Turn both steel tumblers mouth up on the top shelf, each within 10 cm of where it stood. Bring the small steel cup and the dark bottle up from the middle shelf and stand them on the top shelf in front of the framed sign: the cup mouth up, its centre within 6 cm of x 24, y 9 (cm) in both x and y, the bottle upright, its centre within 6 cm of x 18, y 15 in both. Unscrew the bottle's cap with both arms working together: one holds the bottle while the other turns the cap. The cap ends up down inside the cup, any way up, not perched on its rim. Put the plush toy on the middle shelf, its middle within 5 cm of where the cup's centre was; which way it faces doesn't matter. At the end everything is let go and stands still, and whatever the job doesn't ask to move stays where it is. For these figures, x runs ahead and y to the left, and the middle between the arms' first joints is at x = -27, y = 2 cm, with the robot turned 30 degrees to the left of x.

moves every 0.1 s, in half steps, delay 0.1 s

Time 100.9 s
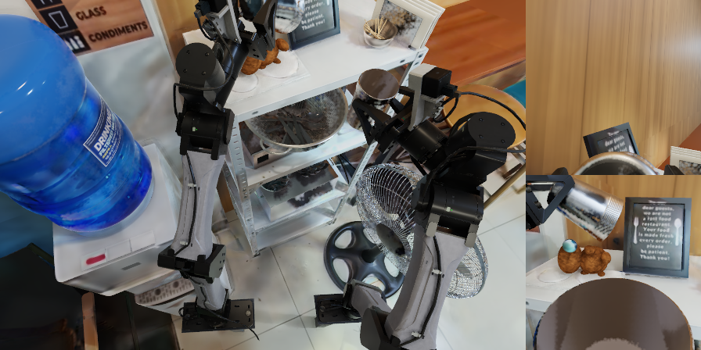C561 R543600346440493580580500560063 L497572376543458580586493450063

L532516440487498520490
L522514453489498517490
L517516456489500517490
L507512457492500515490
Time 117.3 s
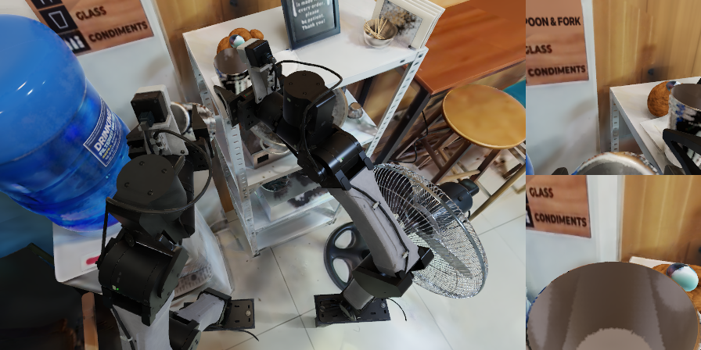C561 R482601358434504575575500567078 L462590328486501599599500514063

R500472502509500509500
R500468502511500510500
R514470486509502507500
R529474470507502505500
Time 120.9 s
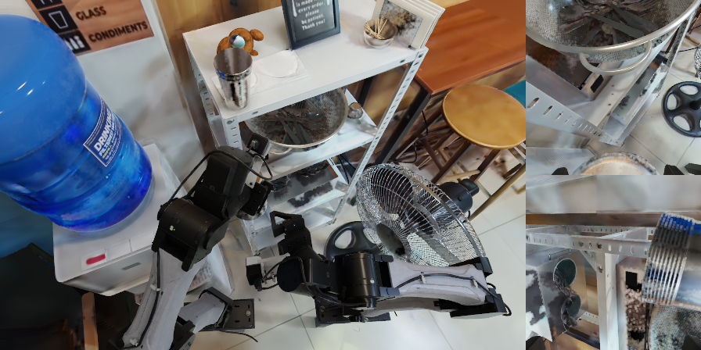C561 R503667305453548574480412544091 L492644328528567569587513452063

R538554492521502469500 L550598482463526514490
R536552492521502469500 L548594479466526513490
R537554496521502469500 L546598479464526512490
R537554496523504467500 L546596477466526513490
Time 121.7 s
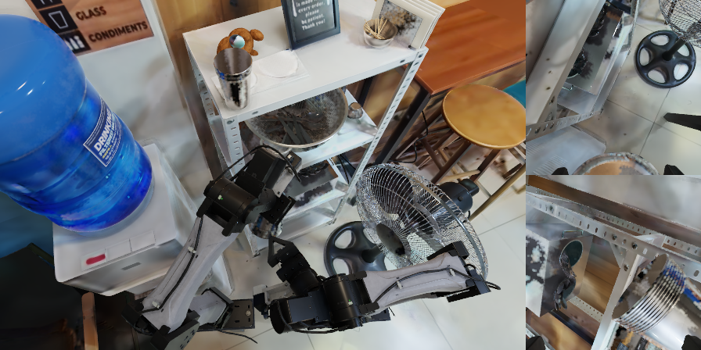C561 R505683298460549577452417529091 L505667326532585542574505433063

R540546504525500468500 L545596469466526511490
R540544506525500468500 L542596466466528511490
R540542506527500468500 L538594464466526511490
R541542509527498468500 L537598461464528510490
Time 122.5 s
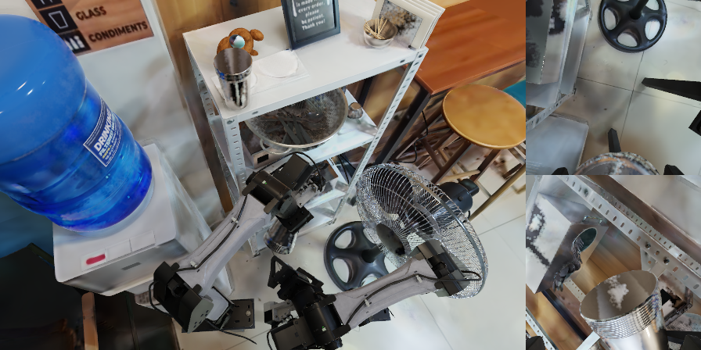C561 R509699293467549581431429515091 L518690323531594514559492420063

R530506517523498481500 L504556460474516508490
R528506515523498481500 L501558458474516510490
R528504517521498481500 L497556457474514512490
R526502516521498483500 L496550459476514512490
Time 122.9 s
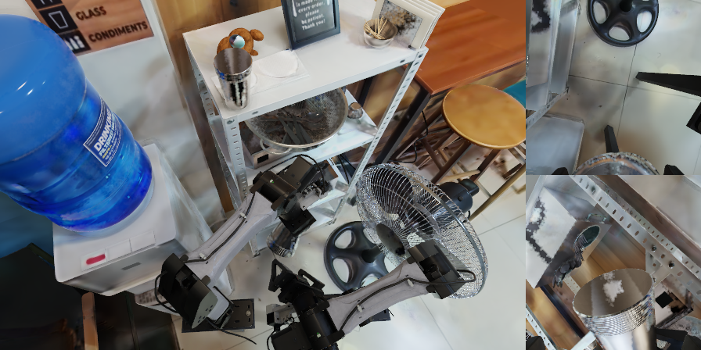C561 R510702293469548582427432512091 L520695322531595508555489417063

R525500518521498483500 L494546459476512510490
R527500519521498483500 L492546458476512510490
R525498518521498483500 L491548456476510512490
R526498516521498483500 L491546456476510512490
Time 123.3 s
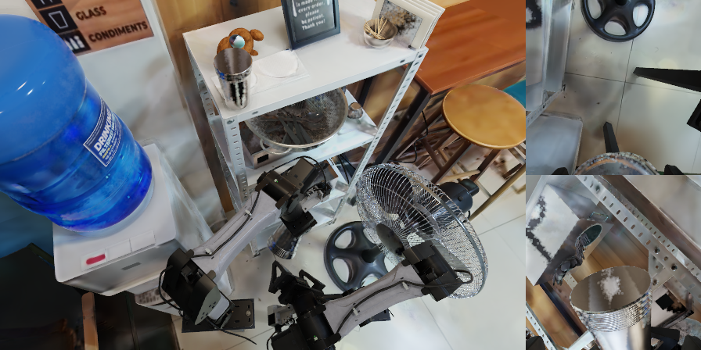C561 R511704292470548583425434511091 L521698322530595505553487416063

R525494518521498485500 L490540458476510510490
R525492518518498487500 L488534460478508511490
R525488520518498489500 L486530459478508509490
R523488520518498489500 L486528461480506509490
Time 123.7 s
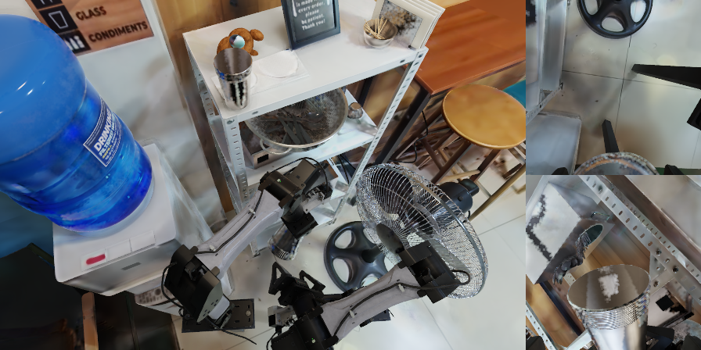C561 R511705292470547583424435510091 L521700321529596503552486416063

R523488520518498489500 L486528461480506509490
R523488520518498489500 L484528461480506509490
R522488518516498488500 L486524463482506509490
R516488513511498492500 L488516472487504508490
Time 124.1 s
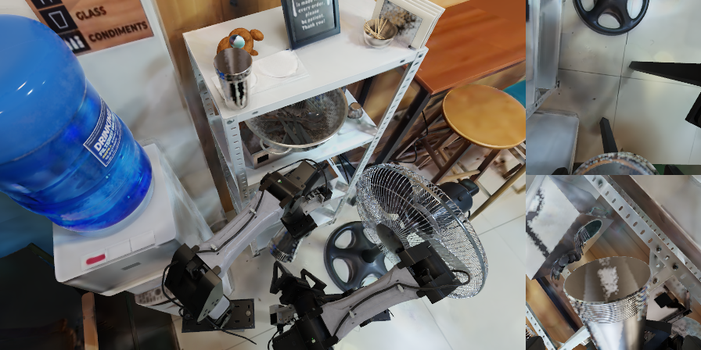C561 R512705293471545584423436508091 L521702320529596500551485415063

R513490508507498493500 L489508478489502506490
R507494505 L490504486493500505490
R506498503 L493502493
L494500497
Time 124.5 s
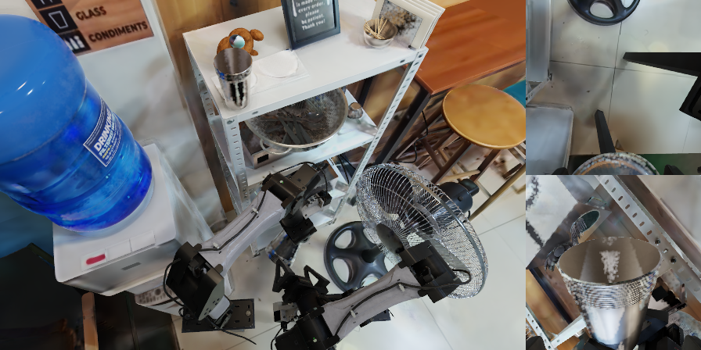C561 R514703294472542586421439504091 L520704317527596494550481415063

hold
hold
hold
hold
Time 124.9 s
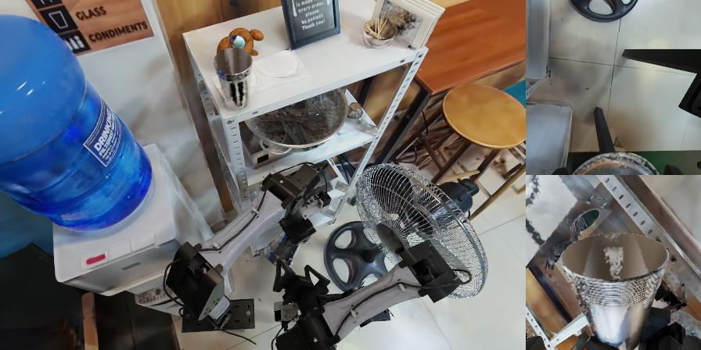C561 R514703295472542586421439504091 L520704316526596493550481415063

hold
R476510512492496513500
R453520527486490524500
R452516523488492524500
R440508521491484521500
R432506518492478513500
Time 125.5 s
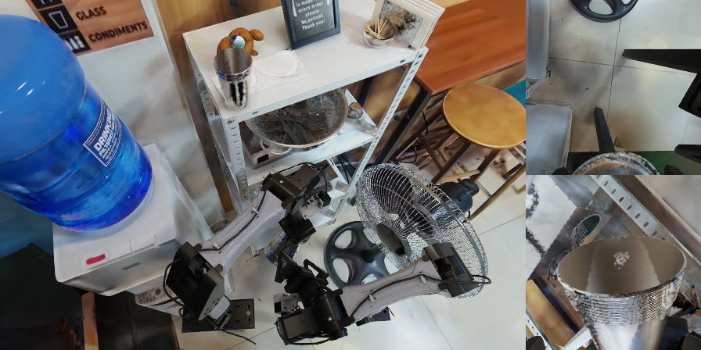C561 R514706300468543584425434506091 L520704316526596493550481415063

R445508518492482511500
R447498516494480511500
R447498512497478508500
R457502515497482506500
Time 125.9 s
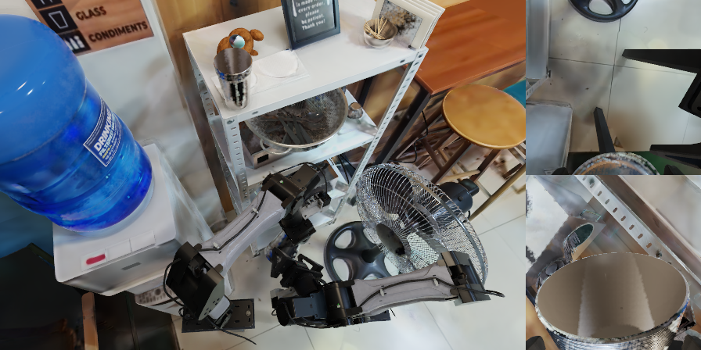C561 R511709304464544582424435502091 L520704316526596493550481415063

R464498512497484506500
R466494509497486508500
R472494508497490508500
R474496508497492508500
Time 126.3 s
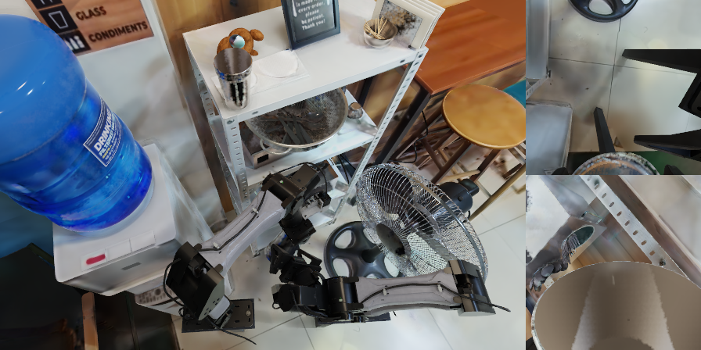C561 R510711307463546581421439498092 L520704316526596493550481415063

R478496509497492506500
R482498509499494506500
R483498505499494506500
R481498503497494508500
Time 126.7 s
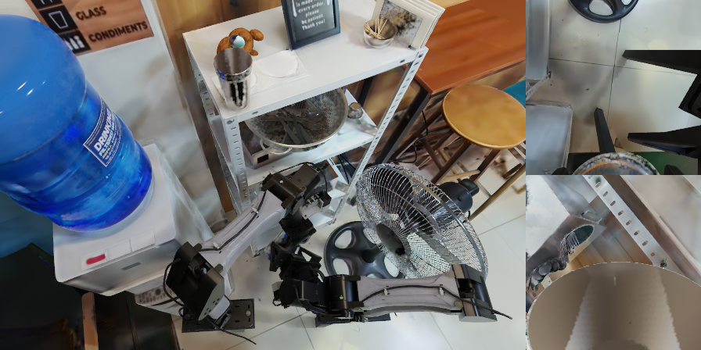C561 R510711309463545581420440497092 L520704316526596494550481415063

R482498501497494508500
R482498499494496509500
R482498499494496509500
R482498499494496509500
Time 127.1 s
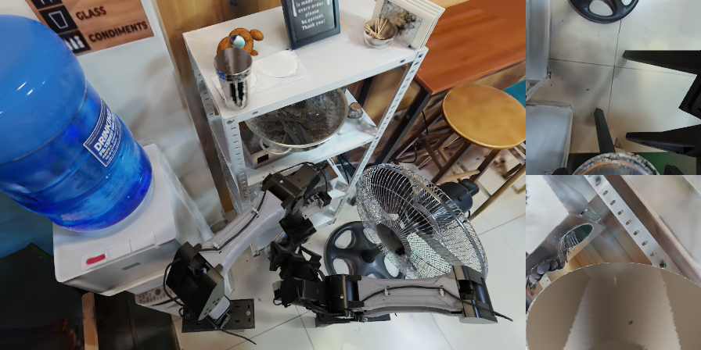C561 R510711309463545581419441496092 L520704316526596494550481415063

R482496499496496510500
R484494497498498510460
R488492498499498508460
R496496499500500502460
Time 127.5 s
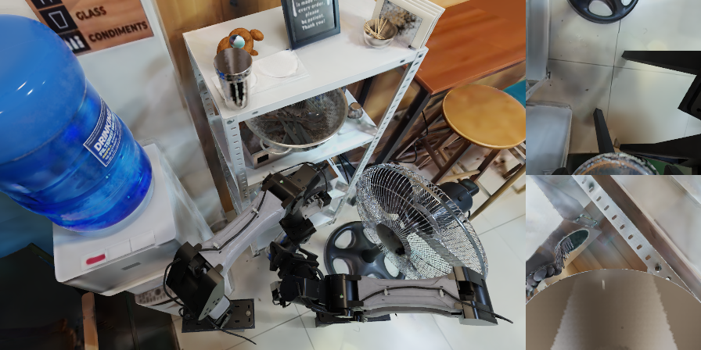C561 R508711309460546580421438496080 L520704316526596494550481416063

R496496499500500502460
R496496499500500502460
R496494499
R498494500
R498494500
R498496500
R498496500
R498496500
R498496502
R500496502
R498496502
R498496500
R498496500
R498496502
R500496502
R500496502
R498496500
R498496500
R500496500
R500496502
R500496502
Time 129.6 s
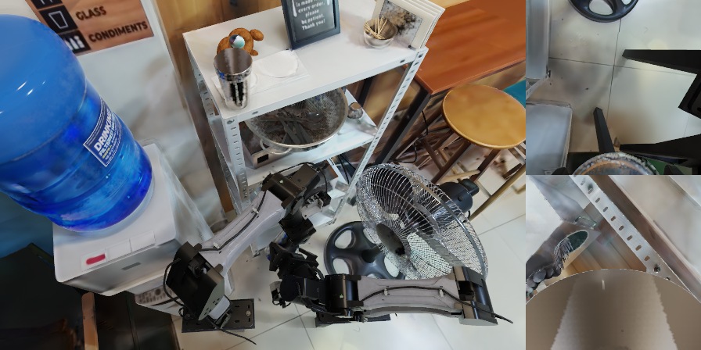C561 R508711309459546579422438496080 L520704316526596494550481416063

hold
R500496500
R500496500
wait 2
L502500500500500500520
L502500500500500500520
L502500500500500498513
L504500501
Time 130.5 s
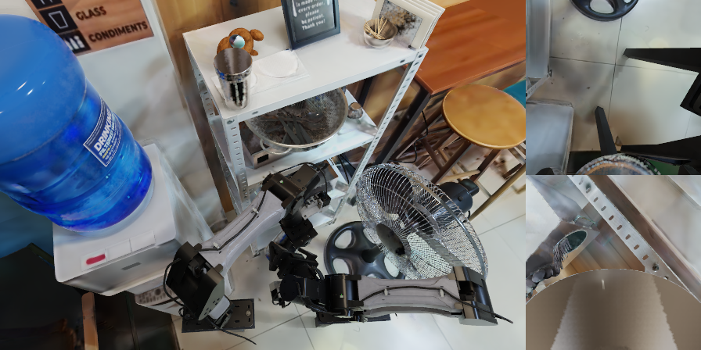C561 R508711309459545579422437496080 L519704316525597494550482415081

R502504500 L504500501
R502504500 L504500501
R502504500 L494472497498498500500
L485446494494496501500
R516502488499504496490 L488428496496494497500
R528502476495504491490 L492432499499492494500
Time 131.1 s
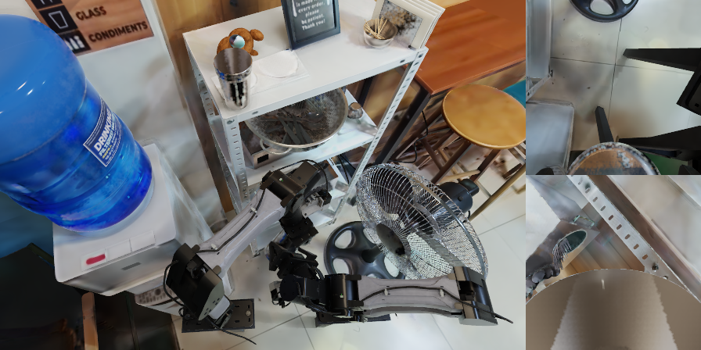C561 R508711309459545579423437496080 L519699317526596495550482415081

R517498470487506504490 L497434495497486491500
R506496477479510517490 L501424494498482488500
R499498492476514525490 L507408493501476482500
R494496501476514526490 L508404489500472478500
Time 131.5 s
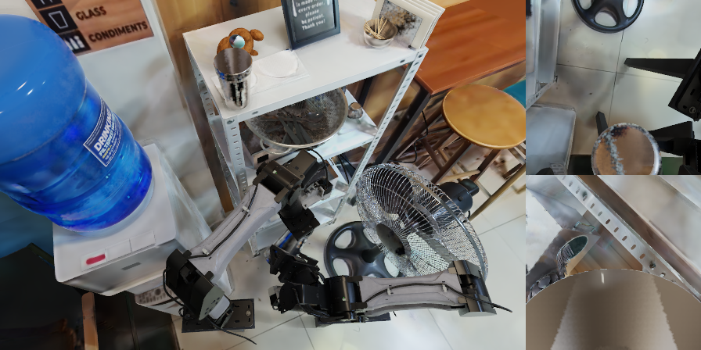C561 R508708306458547578427431502080 L520688318530595500553483417081

R489500504476510523490 L506412487500472478500
R484494510478508525490 L503408482498472475500
R476488512479506531490 L503402482500470472500
R471482514483504532490 L503406482500472472500
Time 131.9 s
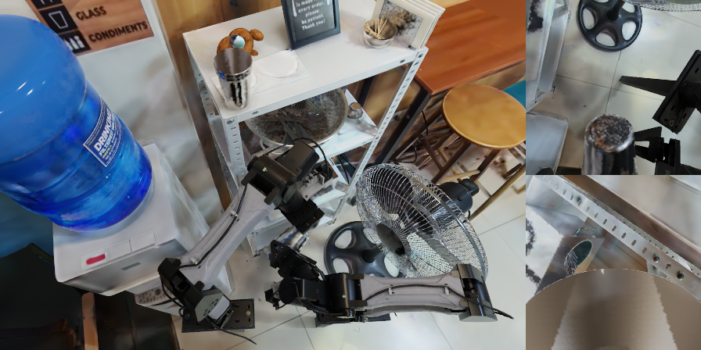C561 R508707307459548577436425513080 L521676319537593505559481422081

R471476516485502532490 L497404481499470469500
R473470518487502532490 L495402481499470467500
R475472516487502528490 L495414483497474469500
R477464517489502529490 L491412480497472465500
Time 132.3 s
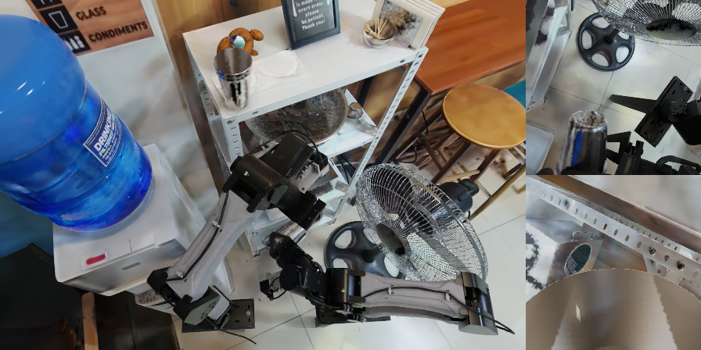C561 R506705312458548577448418522080 L521661317548586514567474430081

R479458517491502531490 L487408482498472463500
R482464513492500527490 L488420484499476467500
R486458514492502527490 L486412486500474464500
R487448516491504531490 L482410487500472460500
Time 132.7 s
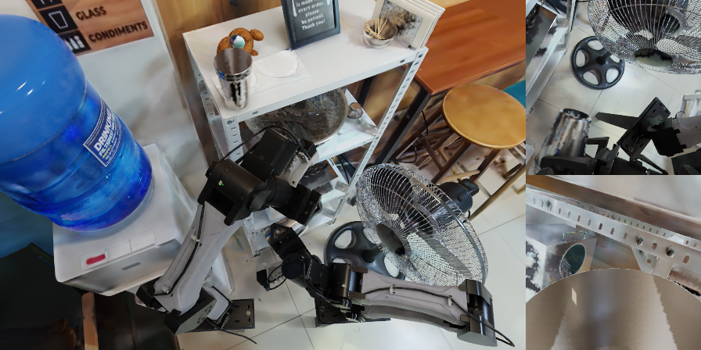C561 R505701315457546578458414527080 L518649316557579522571466439081

R491434521490506535490 L472404498501468456500
R493430521488508537490 L467402503503466454500
R495424517486508538490 L461408518507466455500
R496424514482506538490 L461416528509466455500
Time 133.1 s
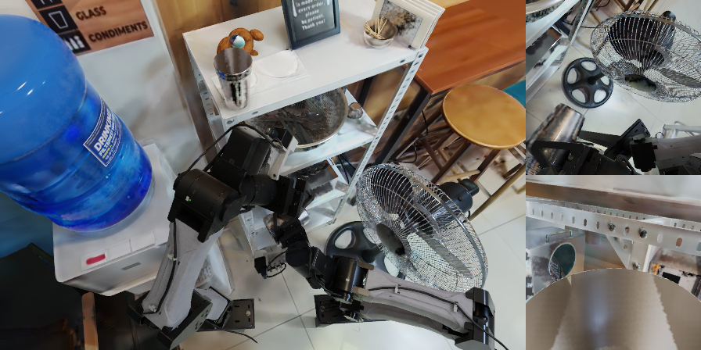C561 R505692320457541580474409533080 L512638317564569534575454452081

R500422512480506537490 L459428544513466457500
R500426510478504535490 L460436550516470460500
R497448504479500527490 L473450542515480468500
R497452504480498525490 L477458541514482474500
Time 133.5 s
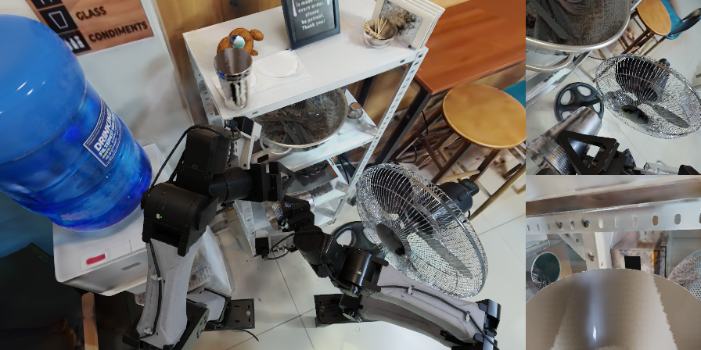C561 R507678324455536582494408538080 L503631322565559548576444466081

R497448504480496525490 L477460541514484476500
R497442506481496527490 L471464542514484478500
R497432506485494530490 L472464536514484478500
R497432504485492530490 L477462529514486478500
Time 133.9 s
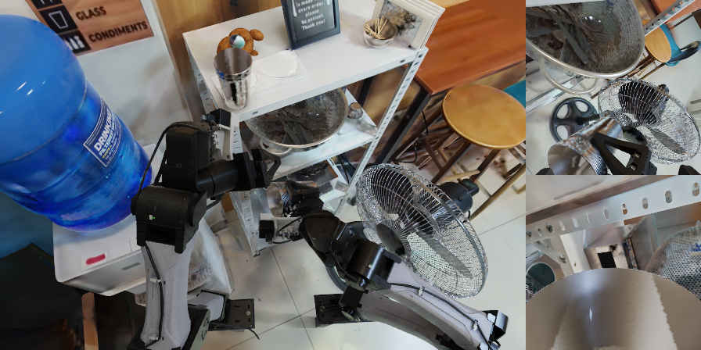C561 R509665328454534582512411543080 L495629328562552558575438476081

R497430504487490530490 L480462525513488480500
R496424501489490531490 L487464518513490484500
R496424501491488531490 L494470513510496485500
R496426499491486529490 L499476508510498489500
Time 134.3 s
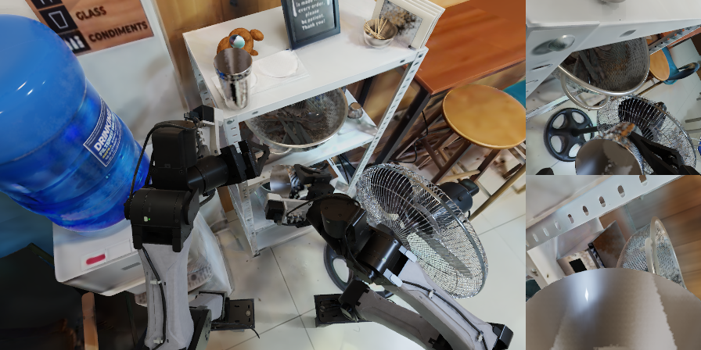C561 R512651331452528583527415545080 L491627331560548564573434482081

R498424500493486529490 L501478508510498489500
R494422497493484529490 L505478505509500491500
R492422497495484530490 L505478505511502492500
R489446492495482521490 L505478507511502494500
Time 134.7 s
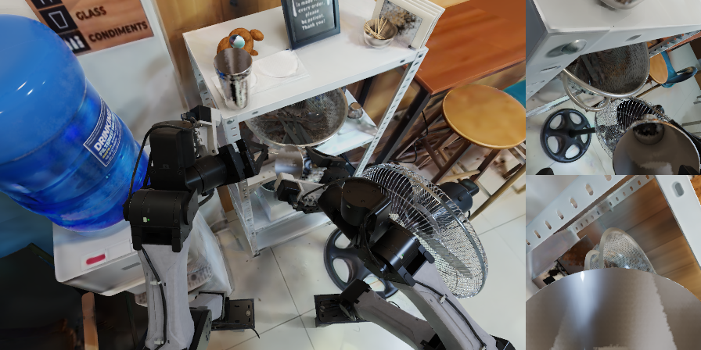C561 R515636333449520584541420544080 L490627332559548565572433484081

R489446492497482522490 L505478507511502494500
R491440494497482522490 L505480507511502496500
R494420497498484526490 L503484505509502497500
R491438493499484520490 L501490504507500497500
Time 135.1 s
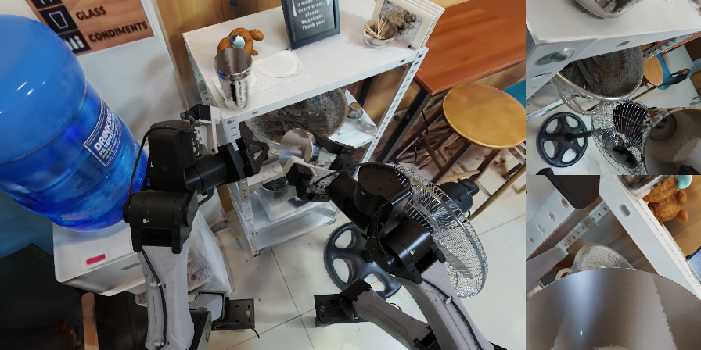C561 R517626335446514583549425545080 L491625332561545566571432481081

R489440494499482520490 L499494504
R488444500497480522490 L500498502
R493422503498482526490
R491438494500482522490
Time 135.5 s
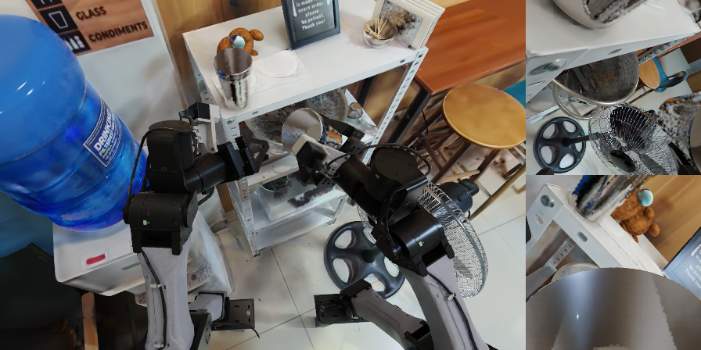C561 R518615338444508583557431545080 L491624333561542567570431479081

R484442501496480524490
R482440511494480527490
R483428520493480529490
R476438535489480533490
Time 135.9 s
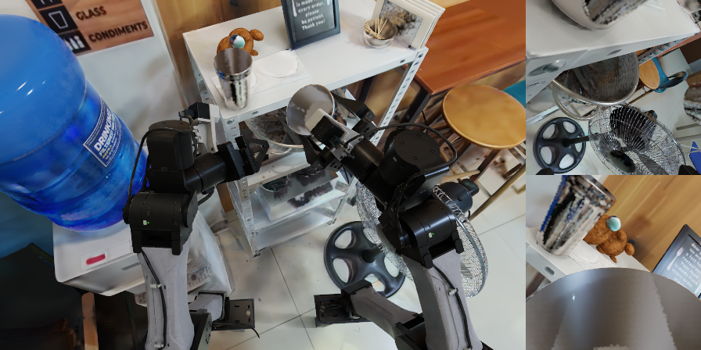C561 R519603340442499582565439545080 L491624333561542567570431479081

R470450548482478534490
R472464536485480528490
R467466539483480530490
R463470543481478533490
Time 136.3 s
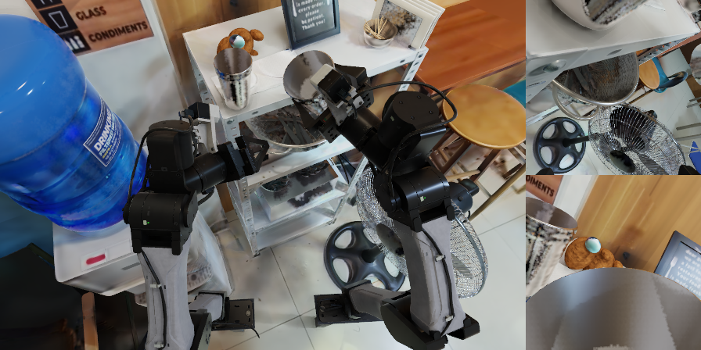C561 R517596350440497580571453552080 L491624333561542567570431479081

R468472537485480528490
R464488549481480527490
R459492556479480529490
R463486545486482526490
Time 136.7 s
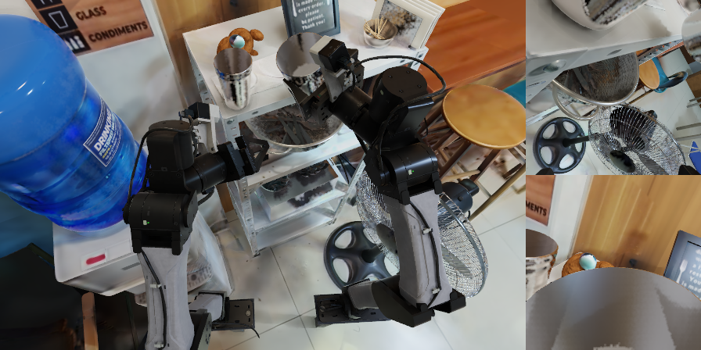C561 R513593359437496578575470559080 L491624333561542567570431479081

R457492552484482526490
R453496551484482526490
R454492547488482524490
R455500543489482520490
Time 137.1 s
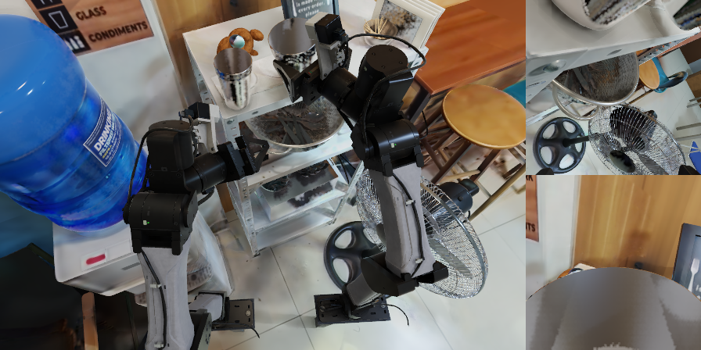C561 R509593369436496577576486563080 L491624333561542567570431479081

R452500533493482517490
R454494523498484514490
R455492515500484512490
R463490504505486509490
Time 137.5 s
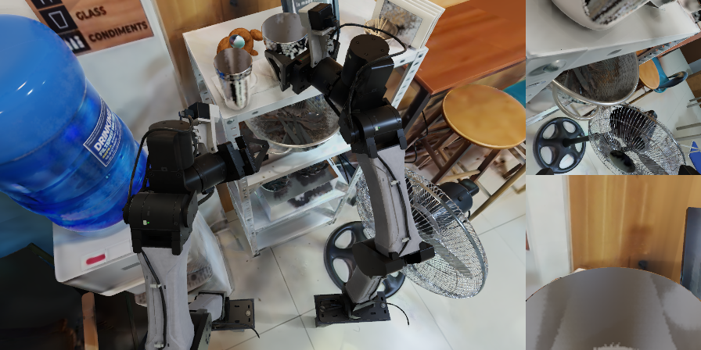C561 R505596377435497576576497565080 L491624333561542567570431479081

R469494501505486507490
R472502500504488503490
R469512503502488502490
R469522505500488500490
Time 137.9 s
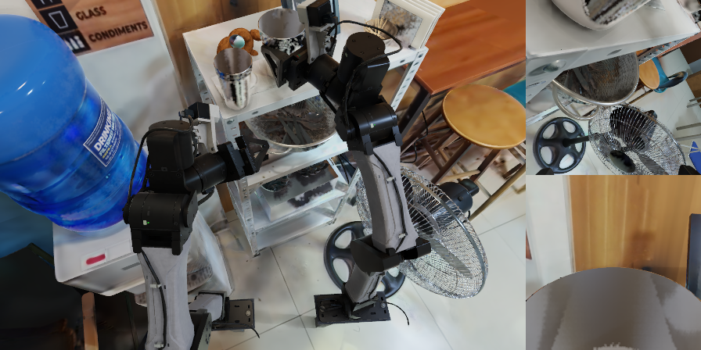C561 R504594378434494575575499566080 L491624333561542567570431479081

R469524505498488500490
R472516500500488500490
R474512496502488498490
R475512494500488498490
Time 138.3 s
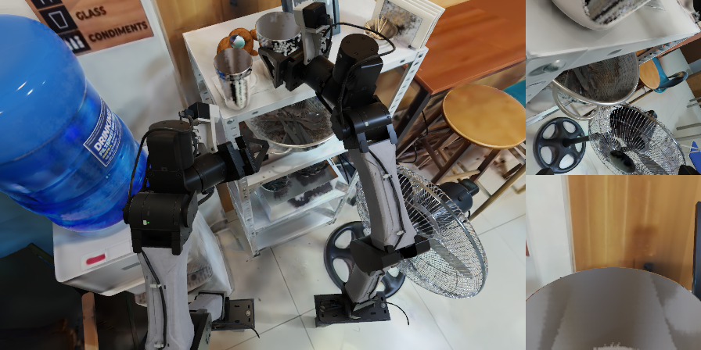C561 R502597380434494575575500566080 L491624333561542567570431479081

R477512494500488498490
R477512492500488498490
R477512492500488498490
R477512492500488498490
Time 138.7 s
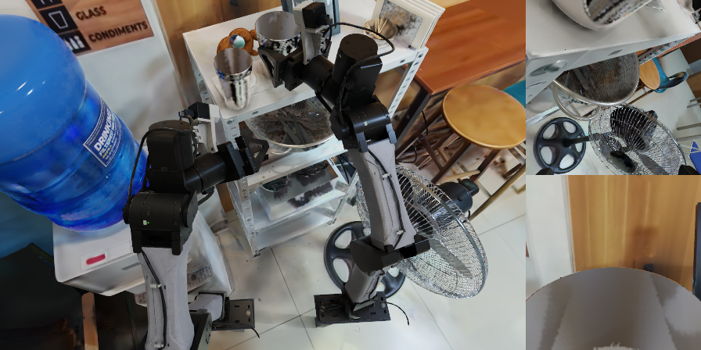C561 R502597380434494575575500566080 L491624333561542567570431479081

R479512491498490498490
R483512491496492497490
R487514492496494497490
R493514495496496497490
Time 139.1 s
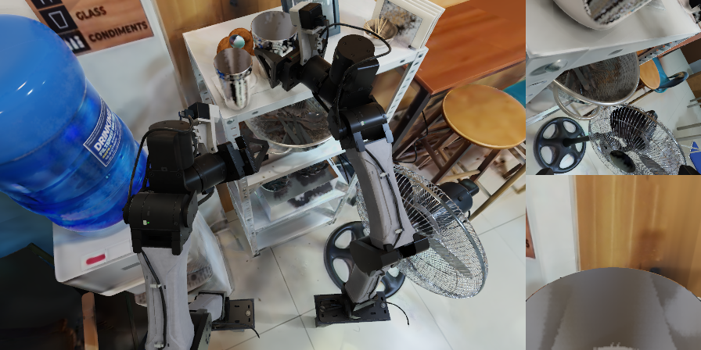C561 R500597380431492572573499569080 L491624333561542567570431480081

R496512497496498497490
R496512499494498497490
R498512502494498497490
R498512502494500497490
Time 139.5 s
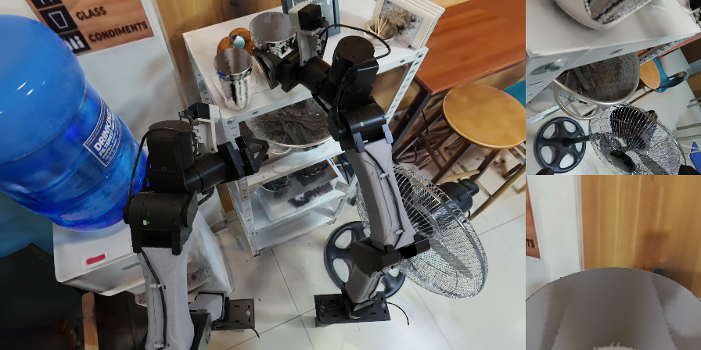C561 R499597379430492571572499570080 L491624333561542567570431480081

R500512502494500497490
R500512502494500497490
R499512504
R499512504
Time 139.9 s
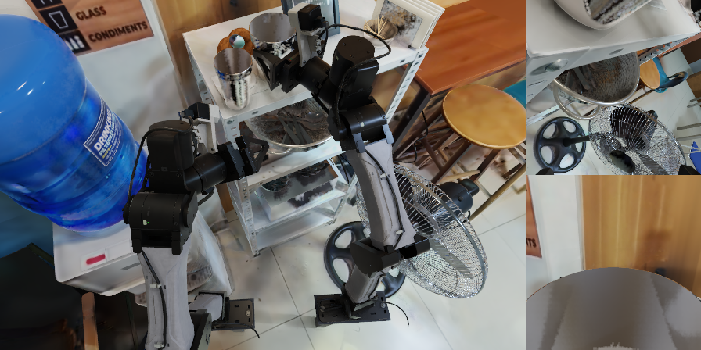C561 R499597379430492571571499570080 L491624333561542567570431480081

R499512506
R499510508
R499508506
R499508506
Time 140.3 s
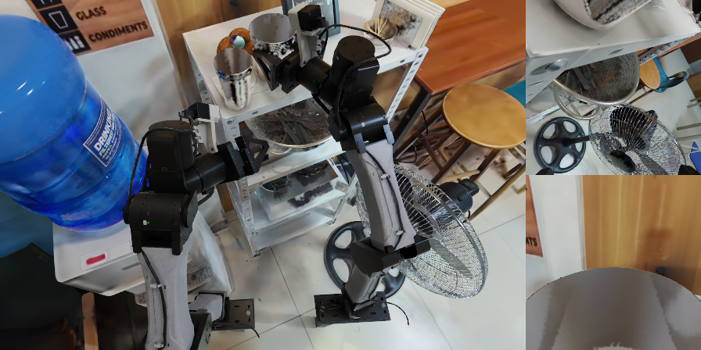C561 R499597378430493571571499570080 L491624333561542567570431480081

R499508508
R499508508
R499508508
R499508508
R499508508498500500514
R499508508498500500513
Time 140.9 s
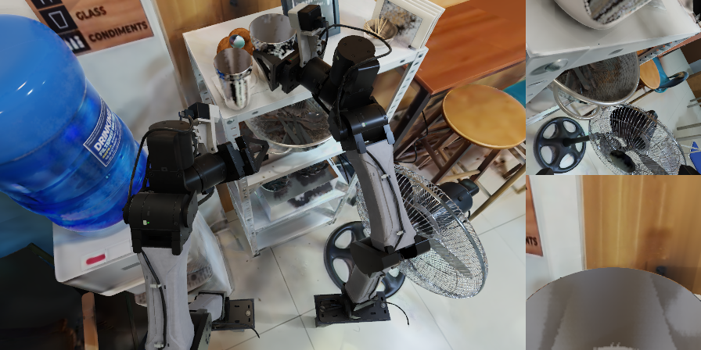C561 R499597378430493571571499570080 L491624333561542567570431480081

R499508508498500500512
R504486503508502503500
R507464491515502504500
R510452485517502507500
